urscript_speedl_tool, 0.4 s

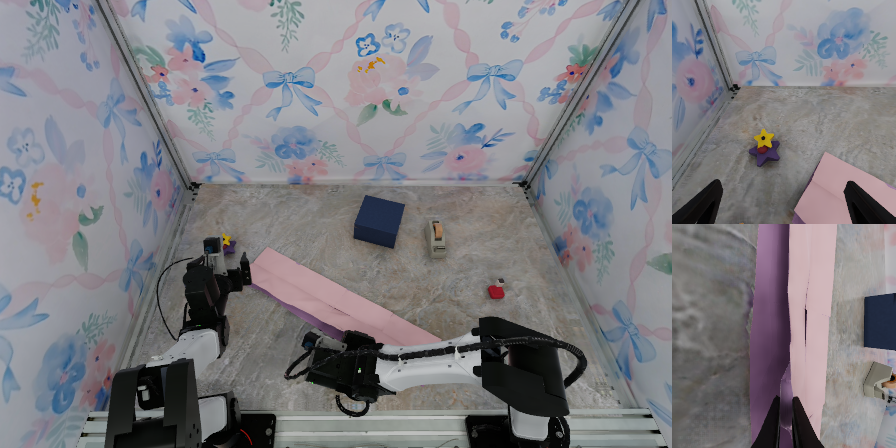R 37 822 311, -4 69 72, 32 -68 66, 9. L -272 732 483, -8 27 96, 100 4 7, 92. Camera 874, 0 78 63, 100 0 0

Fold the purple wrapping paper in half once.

speedl(in_tool([-0.008, -0.022, 0.018, 0.00, 0.00, -0.01]), a=5) # right
rq_move(255) # right
speedl(in_tool([0.000, 0.000, 0.000, 0.00, 0.00, 0.00]), a=5) # left
rq_move(0) # left
